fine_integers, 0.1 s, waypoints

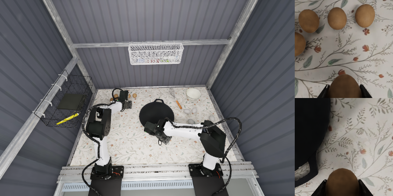R 199 -65 69, 27 -21 -94, -70 -71 -4, 41. L 497 217 61, 61 -3 -79, -8 -100 -2, 41. Camera -132 45 890, 64 0 -77, -2 -100 -2
19860,-6493,6903,27742,-11563,5150,4089,49734,21735,6132,29645,-1318,10077,4062

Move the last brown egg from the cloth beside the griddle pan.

18971,1272,6700,28999,-9527,5248,3758,55094,23867,6168,29310,-1567,10209,3664
